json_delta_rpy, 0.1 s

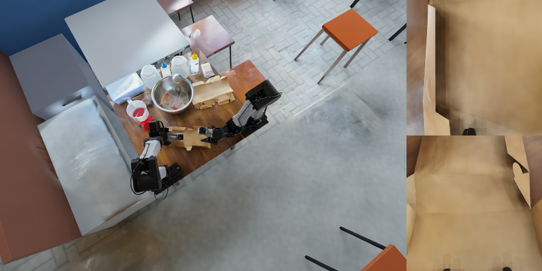R 83 -2 16, 46 62 -64, 80 -60 -1, 40. L 210 157 19, 28 -46 -85, -72 48 -50, 0. Camera -205 188 1128, 25 -17 -95, -55 -84 0

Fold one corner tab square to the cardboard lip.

{"left": {"position": {"x": 1.3, "y": -0.5, "z": 0.7}}}
